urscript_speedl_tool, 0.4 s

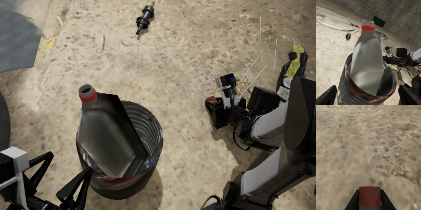R 267 697 445, -33 59 74, 91 1 41, 31. L -92 497 162, 48 11 87, 82 -41 -40, 95. Camera 717, 12 85 51, 99 -14 0

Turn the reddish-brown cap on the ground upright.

speedl(in_tool([-0.003, -0.006, -0.017, 0.01, -0.33, 0.06]), a=5) # right
rq_move(188) # right
speedl(in_tool([0.000, 0.000, 0.000, 0.00, 0.00, 0.00]), a=5) # left
rq_move(0) # left
